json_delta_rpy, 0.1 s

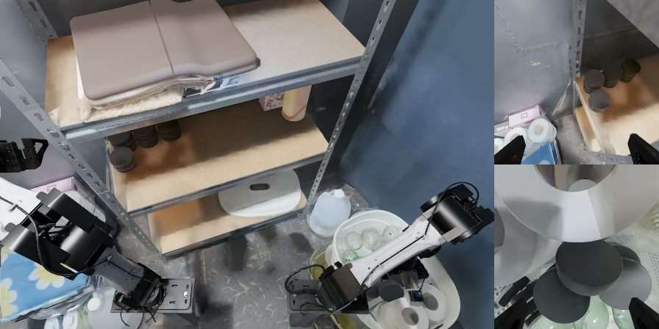R 84 -520 183, -30 -12 -95, -1 99 -12, 93. L 274 506 661, 84 -1 -55, 1 -100 2, 95. Camera -139 -16 1195, 56 0 -83, 0 -100 0

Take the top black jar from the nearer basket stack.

{"right": {"position": {"x": -0.7, "y": 0.2, "z": -0.4}, "grip": 0.99}}
